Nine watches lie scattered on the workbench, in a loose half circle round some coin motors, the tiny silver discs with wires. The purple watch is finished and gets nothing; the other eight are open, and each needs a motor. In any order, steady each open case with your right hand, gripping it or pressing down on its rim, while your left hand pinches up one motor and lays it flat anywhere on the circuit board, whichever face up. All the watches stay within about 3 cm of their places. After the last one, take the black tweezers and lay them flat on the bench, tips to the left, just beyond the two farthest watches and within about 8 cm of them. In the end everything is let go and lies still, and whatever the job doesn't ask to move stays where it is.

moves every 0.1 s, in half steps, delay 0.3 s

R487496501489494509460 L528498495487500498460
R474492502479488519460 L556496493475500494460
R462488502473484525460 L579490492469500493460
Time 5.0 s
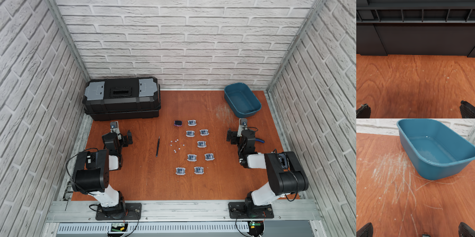C556 R587728389510542590599490493094 L424731384486544589599503515094

R453486504472482529460 L583488493469496493462
R458502497472484526460 L561508482467492494472
R456518489467484526474 L558520473462490495490
R455516488466484527491 L558518473462488495500
R457508494470486525500 L560504481468490497500
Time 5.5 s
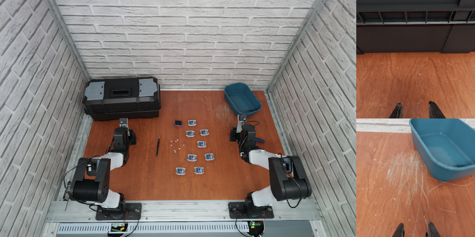C556 R581725390497552585600501503010 L441729385493556583600501508018

R456506496472486526500 L563502483469490495500
R453512494469486527500 L562512478465488497500
R457518492468486524500 L556518476465488497500
R455518491468484524500 L560518474464490499500
R453514491467484526500 L560516474464490499500
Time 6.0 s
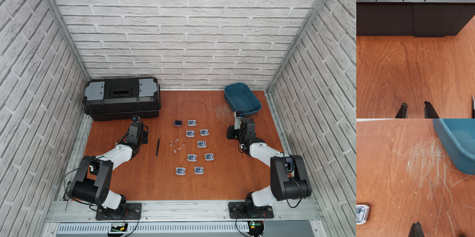C556 R574726390482563575598516510000 L456729382495571570600499509017

R455512491470486525500 L556514476467490499500
R453512491470484525500 L562514475467492499500
R451512490467484526500 L564516472464492499500
R455512491468484524500 L562514475467492499500
R454510489470484525500 L567514471465494497500
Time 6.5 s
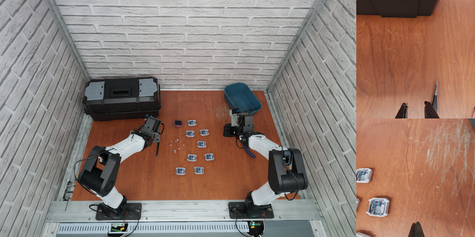C556 R566728391466571562594531515000 L471731380497583556600497510017

R450510487469484527500 L568516470462494498500
R453510487470484525500 L562516470464494499500
R454510489469484527500 L569516468464496499500
R452508488466484527500 L568516462462496498500
R455508488470484525500 L563516466464496499500
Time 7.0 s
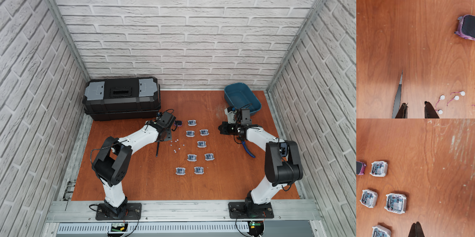C556 R559730391452574547587546517000 L487732379499591540599496511017

R457508485470484525500 L561516465464496499500
R459510481471486524500 L551518465466496500500
R463508484472486522500 L546518466467496501500
R466506486476488520500 L536516466470496504500
R472502485480490515500 L522512469475496504500
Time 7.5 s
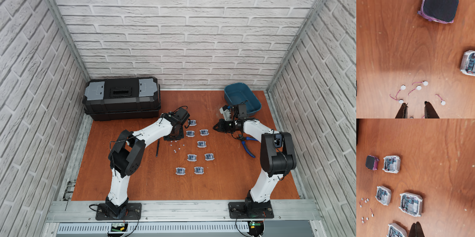C556 R552732392439572532579560516000 L502734378503597524599494512017

R476502486482490515500 L515512472479498505500
R479504485484492513500 L511514474480498503500
R480506486484492513500 L513516478482498505500
R482506487485492511500 L515516479482498505500
R484504488488492511500 L514514480485498504500
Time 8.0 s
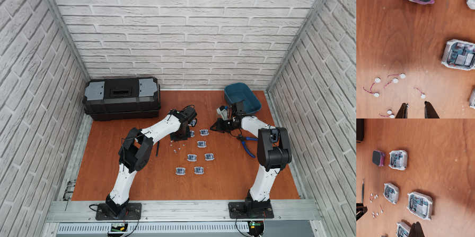C556 R549733392432570523573567513000 L508735376505599514599494513017

R482502490488492511500 L512512479485498504500
R484502488488490511500 L511512478485500504500
R487502491489492509500 L507512480487500505500
R489502488493494507500 L501510481489500505500
R492500487494494505500 L495508482491498506500
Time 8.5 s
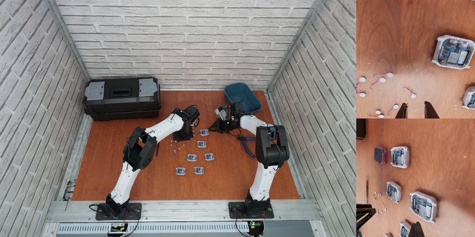C556 R547734391429568518570570511000 L512736375506599510599493513017

R494500488494494505500 L494506484491498506500
R494500488494496505500 L496508485491498506500
R492500490494496505500 L496508485494498505500
R492500490495496504500 L496508488494498505500
R494500491495496504500 L495508487494500505500
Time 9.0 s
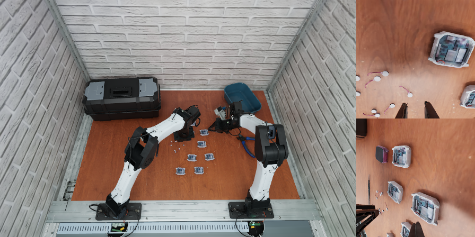C556 R547734391428567516569571511000 L513737374506600507599493513017

R494500491493496503500 L495508487494500505500
R494500491495496504500 L495508487494500505500
R494500491495496504500 L495508487494500505500
R494500491495496504500 L495508487494500505500
R494500491495496504500 L495508487494500505500
R494500491495496504500 L496508488494500505500
R494500491495496504500 L497506490495500504500
R494500491495496504500 L499504494
R494500491495496504500
R496500495
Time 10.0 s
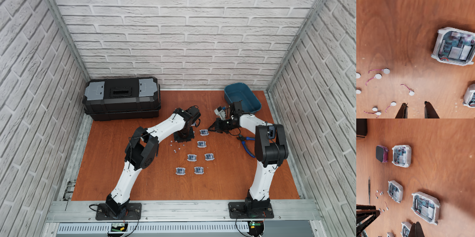C556 R547734391428567516569572511000 L512738373504600505599495513017

R497500498
hold
hold
hold
R501516496494500501507 L500514497497500505500
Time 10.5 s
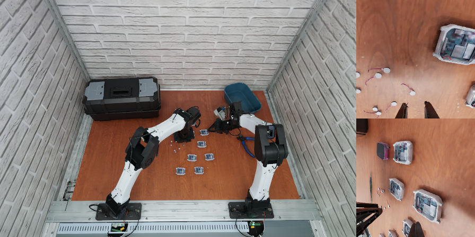C556 R546734390426566514568573511000 L512738373504600504599495514017

R503532492490500500500 L499530494493500507500
R502540490488500499500 L497538490491500509500
R502538490490500498500 L492538490491500509500
R501526491491500499500 L491528491493500507500
R503518492494502498500 L495522494497500505500
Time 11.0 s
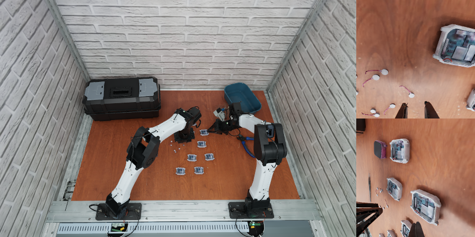C556 R546738389426567511568573508000 L513741373502600502599498514017

R505518493 L493520495497500505500
R505518493494502498500 L493520495497500505500
R507522490494502498500 L493528493494500505500
R507526490491500499500 L491534491493500507500
R508528489492500497500 L490540490493500507500
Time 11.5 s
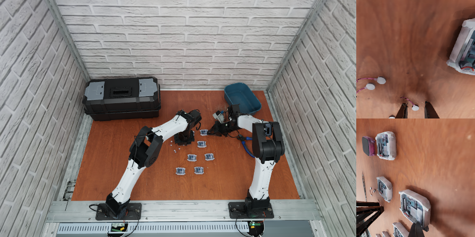C556 R546741388427567509568573506000 L512745372500600499599501514017

R509534487491500496500 L488546489491500509500
R511532488492502494500 L490546490493500507495
R510532490493502493500 L488546489493500507495
R510532490494502491500 L488546489493500507495
R510532490492502490500 L485546490493500510495
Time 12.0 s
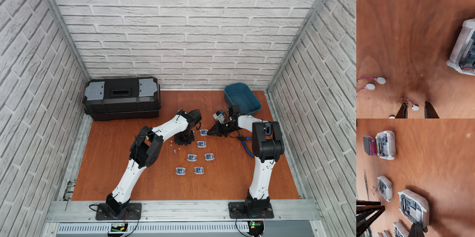C556 R546741388424565508565575505000 L512745372499600498599501514016

R511532488492502490500 L484546488493500510495
R511532488492502490500 L484546488493500510495
R510532490494502491500 L482546487493500510495
R510532490494502491500 L482546487493500510495
R510532490492502490500 L482546487493500510495
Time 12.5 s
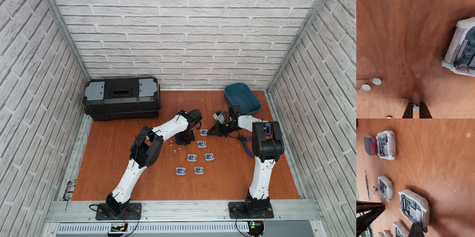C556 R546741388424565508565576505000 L513745372500600498599500514006

R511532488492502490500 L487516494498500506507
R511532488492502490500 L493488500504500501500
R510532490494502491500 L495474504507500497500
R510532490494502491500 L497446505508500496500
R510532490492502490500 L498418506512500494500
R511532488492502490500 L521408522522498486500
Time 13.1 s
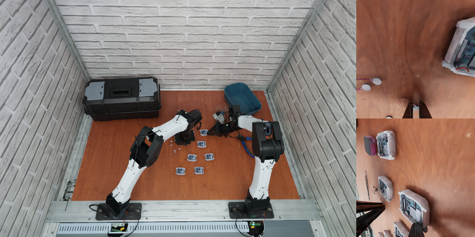C556 R546741388424565508565576505000 L513745372500600498599500514006

R511532488492502490500 L547404541532498479500
R510532490492502490500 L546424539531498480500
R510532490494502491500 L555448546531500483500
R510532490494502491500 L561462555531498483500
R510532490494502491500 L573464566534498483500
R511532488492502490500 L578486570533496481500
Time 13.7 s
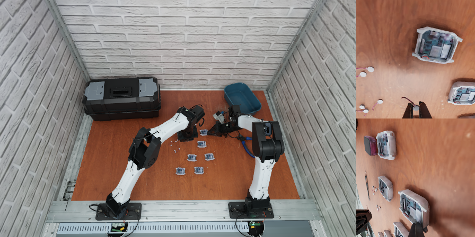C556 R546741388424565508565576505000 L519735375507599508599492514006

R509532487492502490500 L569510561528496485500
R509532487492502490500 L558518553524496490500
R511532488492502490500 L549510552524496490500
R511532488492502490500 L539496545521496491500
R511532488492502490500 L531494539520498489500
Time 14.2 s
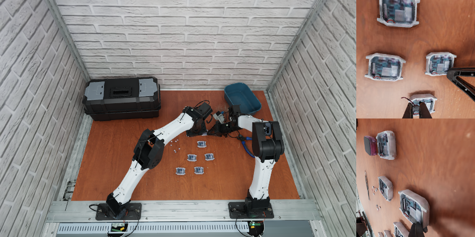C556 R546741388424565508565576505000 L532733384517596522597480512006

R510532490492502490500 L526498536519498491500
R510532490494502491500 L523506533519498491500
R510532490494502491500 L521514529516498494500
R510530490494502491500 L517518524515498496500
R509532487492502490500 L515520520512498496500
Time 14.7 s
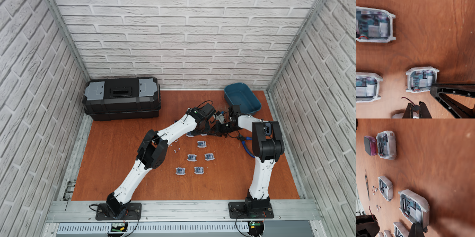C556 R546741388424564508565576505000 L538734389522593530596473510006

R509532487492502490500 L513520519512498496500
R511532488492502490500 L511518520511498498500
R509532487492502490500 L507516517508498499500
R509532487492502490500 L502514514508498499500
R511532488492502490500 L501510513507498500500
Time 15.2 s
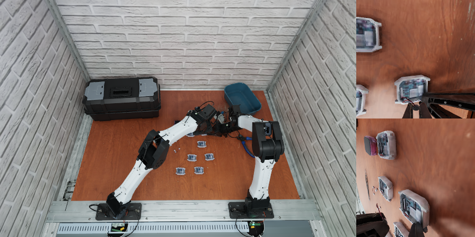C556 R546741388424564508565576505000 L541735391525590534595470509006

R509532487492502490500 L501506513507498500500
R509532487492502490500 L501502513507498500500
R511532488492502490500 L502500511507498500500
R511532488492502490500 L502502511507498500500
R510532490492502490500 L502502511507498500500
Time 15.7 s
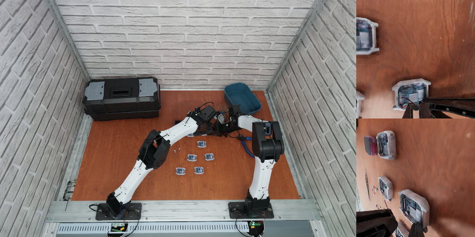C556 R546741388424564508565576505000 L541737391525590535595470509006

R510532490494502491500 L501502513507498500500
R510532490494502491500 L501502513507498500500
R510532490492502490500 L501502513507498500500
R509532487492502490500 L501502513506498499500
R509532487492502490500 L501502513506498499500
R510532490492502490500 L500502510506498499500
R511532488492502490500 L500502510
R509532487492502490500 L499502509
R510530490492502490500 L500504507
R510530490494502491500 L500504507
R510530490494502491500 L498504506
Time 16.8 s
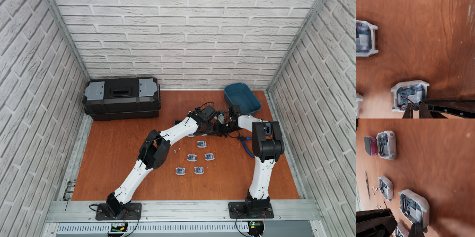C556 R546741388424564508565576505000 L542737391525590536595470509006

R510530490495502489500 L498504506
R511532488494502488500 L498504506
R509532487492502490500 L498504506
R509532487492502490500 L498504506
R509530487492502490500 L498504506
R509532487492502490500 L498504506
R509530487492502490500 L499516504503502502500
R509530487492502490500 L499526502500502503500
R509530487492502490500 L498534499498502506500
R508530489492502490500 L497540498498502506500
R508530489492502490500 L497536498498502506500
R508530489494502491500 L498526499
R510530490494502491500 L498522499499502504500
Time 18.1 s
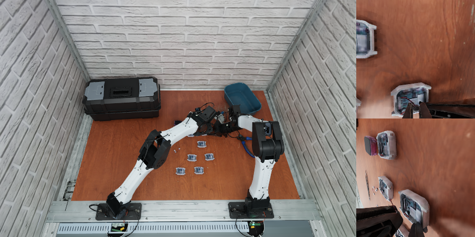C556 R546741388424564508565576505000 L542740391524590535595471510006

R510530490494502491500 L497524500
R509532487492502490500 L497530498498502506500
R509532487492502490500 L495536497498502506500
R509532487492502490500 L495536497498502506500
R509532487492502490500 L495536497497502505500
R509532487492502490500 L495536497497502505514
R509530487492502490500 L495534497497502505506
